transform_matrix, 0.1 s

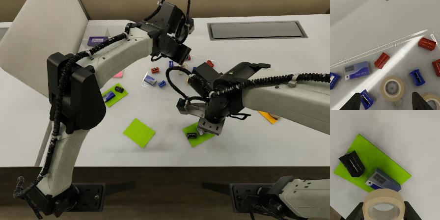R 224 -141 60, 0 -1 -100, 92 -39 0, 46. L 527 -61 88, 49 -44 -75, -67 -74 0, 63. Camera 59 -7 541, 42 2 -91, 0 -100 -3
right matrix: 0.393 0.919 -0.004 0.224 0.919 -0.393 -0.009 -0.141 -0.010 -0.001 -1.000 0.060; gripper: 0.046
left matrix: 0.558 -0.669 0.490 0.527 -0.504 -0.743 -0.441 -0.061 0.659 -0.001 -0.752 0.088; gripper: 0.063

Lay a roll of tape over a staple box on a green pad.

right matrix: 0.391 0.920 0.004 0.225 0.920 -0.391 -0.004 -0.141 -0.003 0.005 -1.000 0.062; gripper: 0.035
left matrix: 0.549 -0.701 0.456 0.521 -0.539 -0.714 -0.448 -0.068 0.639 0.000 -0.769 0.066; gripper: 0.064
